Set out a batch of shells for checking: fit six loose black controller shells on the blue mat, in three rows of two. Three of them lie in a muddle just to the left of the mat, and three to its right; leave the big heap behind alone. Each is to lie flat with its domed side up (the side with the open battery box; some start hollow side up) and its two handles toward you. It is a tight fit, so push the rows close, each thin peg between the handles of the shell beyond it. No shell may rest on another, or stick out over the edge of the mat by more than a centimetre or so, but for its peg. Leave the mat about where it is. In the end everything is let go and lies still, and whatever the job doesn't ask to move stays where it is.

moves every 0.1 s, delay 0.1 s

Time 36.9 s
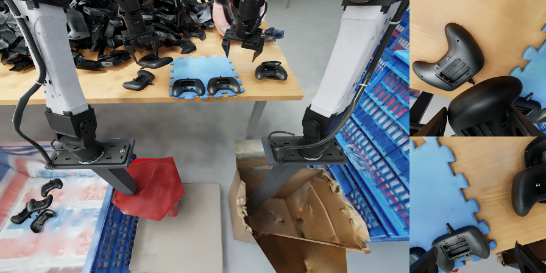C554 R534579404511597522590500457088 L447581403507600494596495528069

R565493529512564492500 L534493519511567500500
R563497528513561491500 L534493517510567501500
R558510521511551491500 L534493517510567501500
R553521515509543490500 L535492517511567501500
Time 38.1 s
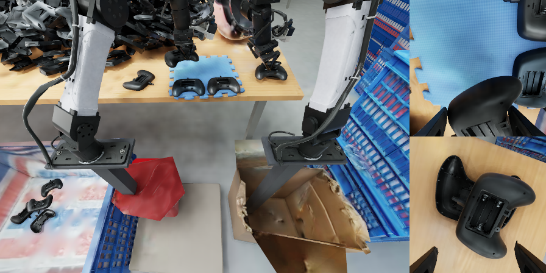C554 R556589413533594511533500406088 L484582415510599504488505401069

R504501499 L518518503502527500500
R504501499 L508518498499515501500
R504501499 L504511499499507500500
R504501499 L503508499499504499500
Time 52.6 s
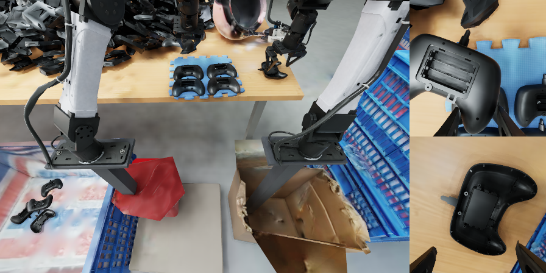C554 R569592408494598517592499538091 L485580425490591540599504515042

R491505500501494503500 L517515537519467493500
R492503499500496503500 L507516520511479496500
R493501501500498503500 L501514508505488498500
R497499503501499501500 L497503504504492499500
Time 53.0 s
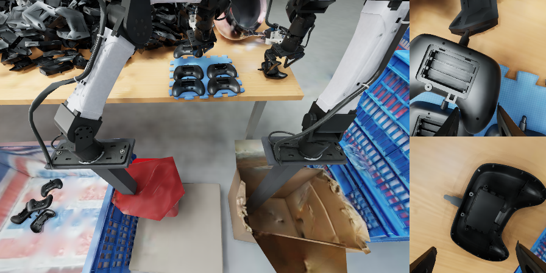C554 R569593407493598518591499542091 L492589431486588545593496537042

R501496504501500499500 L495501503503493500500
R501495504 L495500503503496502500
R500495504 L495499503502499503500
R499495504 L495499503502500504500
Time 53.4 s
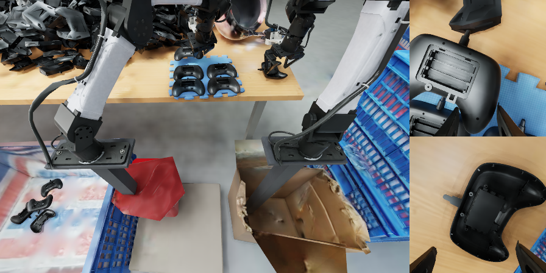C554 R569593407494598517591498542091 L492590430486588544592495540042

R498495504 L495499504502499504500
R498495504 L495499504502499504500
R498495504 L495498504503499503500
R498495504 L495494505503499503500
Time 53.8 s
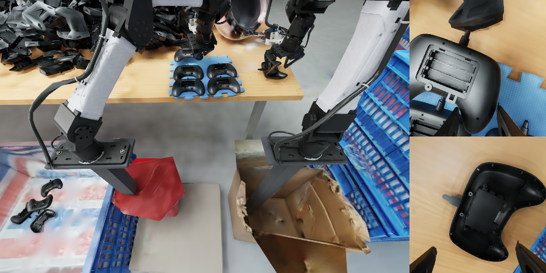C554 R569593407494598517591498542091 L492592430485589543592496540042

R498495504 L495493504504499503500
R498495504 L495492505504499503500
R499495504 L495492504503499503500
R499496504 L495491505504499503500
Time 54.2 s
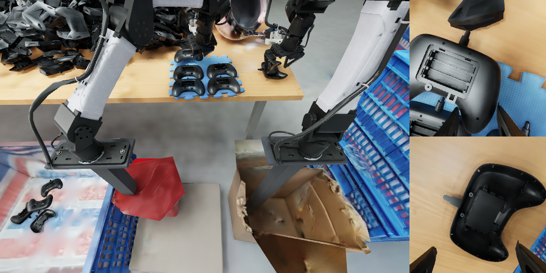C554 R569593408494598518591498542091 L492592430485589543592496540042

R499498502 L495491505504499503500
L495491505504499503500
L495491505504499503500
L495491505504499503500
L495492505504499503500
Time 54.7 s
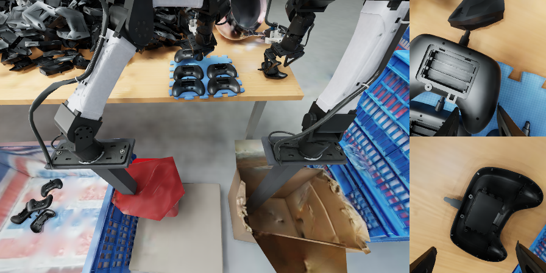C554 R569593408494598518591498542091 L492592430485589544592496540042

L496492504503499502500
L497493503
L498493503
L499493503
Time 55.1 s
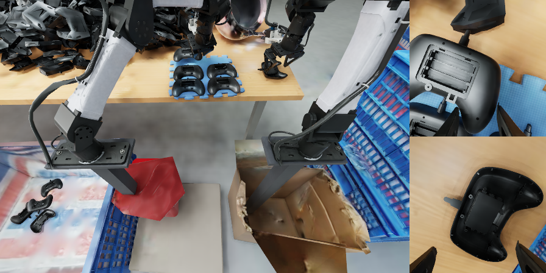C554 R569592408494598518591498542091 L491592431483588545592497540042

L499494503
L499493503
L499493503
L499493503
L499493503
L499493503
L499493503
R504502500500502498500 L497493504504496502500
R508504500499504495500 L496492505505493503500
R503509500499504499500 L497497507506492503500
R497513501499504503500 L497507507506491503500
R496516500499501503500 L498523500500496502500
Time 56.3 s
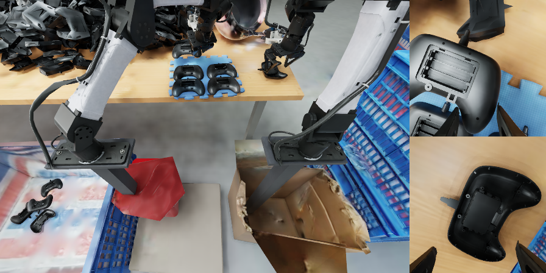C554 R569594409496598518591496541091 L490589432478585548590498544042

R497518498499499502500 L500532494495500501500
R497517495 L500528493494501501500
R498517491497499501500 L500524493494501501500
R498516490497499501500 L501519495495501500500
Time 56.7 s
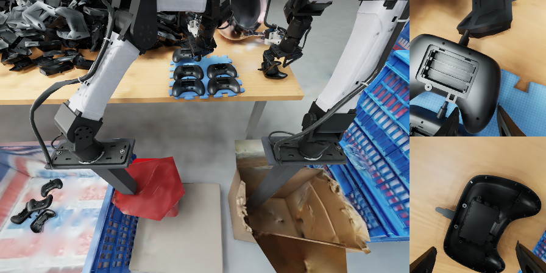C554 R569596411495598520591496541091 L490594432477585547590500544042

R498514490497499501500 L500516496496500500500
R498513490497499501500 L500514496497500500500
R498512490497499501500 L500514496497500500500
R498512491497499501500 L500514496497500500500
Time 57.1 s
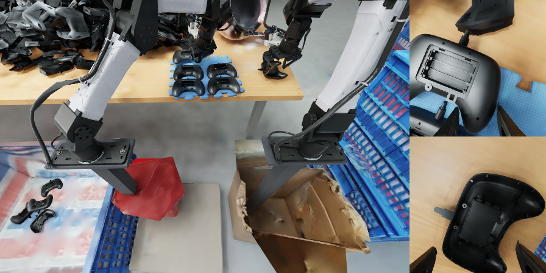C554 R569596411495598520591496541091 L490595431477586546590500544042

R498512491497499501500 L500513496497500500500
R498512491497499501500 L500513496497500500500
R498511491497499501500 L500513496497500500500
R498511491497499501500 L500513496497500500500
R498509493 L500513496497500500500
R498507494 L500511496
R498507494 L500509497
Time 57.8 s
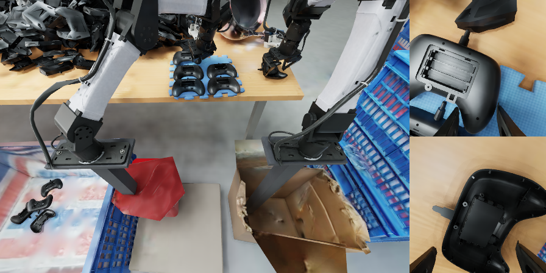C554 R569597410495598519591497541091 L490597431477586545590501544041

R498506494 L500505499
R498507494
R498505495
R498505496
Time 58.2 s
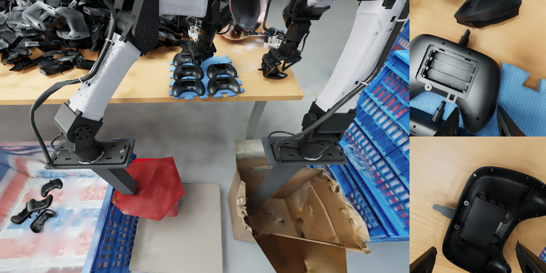C554 R569598409495598518591497541091 L490598430477587544590502544041

R499504496
R499504496
R499504496
R499504496
R499504496
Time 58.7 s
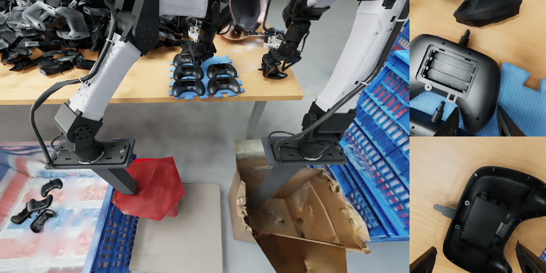C554 R569598409495598518591498541091 L490598430477587544590502544041

R499503498
hold
hold
hold
R500501500500500500495 L500500500500500500520
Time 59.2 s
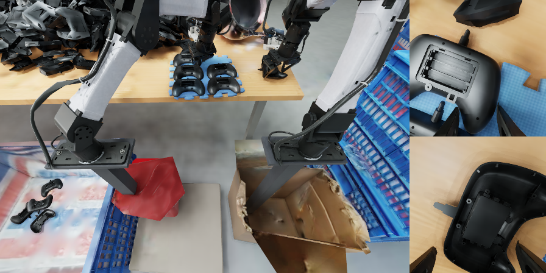C554 R569599409494598517591498541091 L490598430477587544590502544041

R500501500500500500495 L500500500500500500520
R500501499500500500490 L500500500500500500511
R500500499500500500490
R500500499500500500490
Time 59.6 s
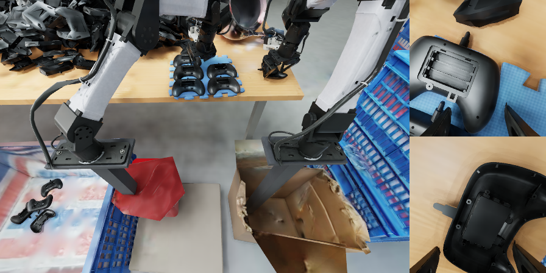C554 R568599409494598517591498541079 L490598430477587544590502544060

R500500500500500500490
R500499500500500500490
R500499500500500500490
R500499500500500500495
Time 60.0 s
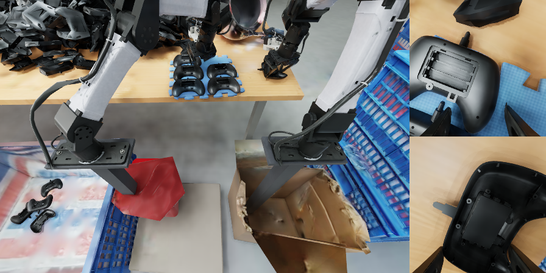C554 R568599409494598518591498542073 L490598430477587544590502544060

R500499500500500500495
R500493503502500500495 L498491503501499499500
R500486507504500500505 L497483507503498497500
R494465508506496503500 L500464504501498491500
R488445509509492506500 L506446499500499485500
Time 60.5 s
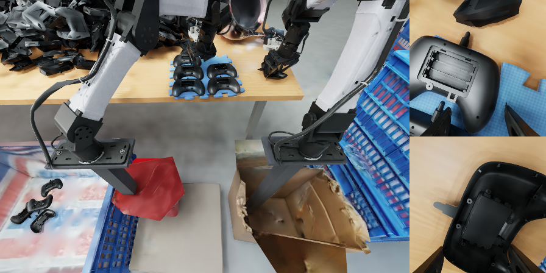C554 R568599408493598516591499542073 L490598430477587543590502544060

R474431510518482511500 L507432490493499472532
R464425513527473515500 L508421482487499461532
R454433510534463516500 L501411478484500449515
R449447507539457515500 L494414475482501443500
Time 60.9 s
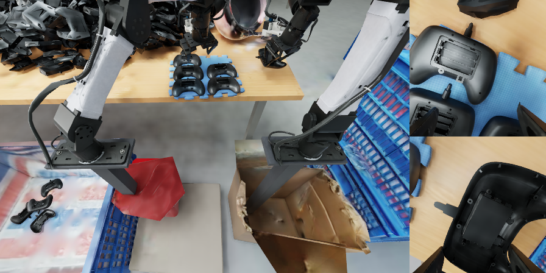C554 R560581411477591533580498561072 L489584426502596529587484547091

R446461499540453512500 L489426471481504439500
R446468494540452510500 L488434467482506438500
R447468493542452507500 L488437462484508436500
R449468492544453506500 L489434460486508435500
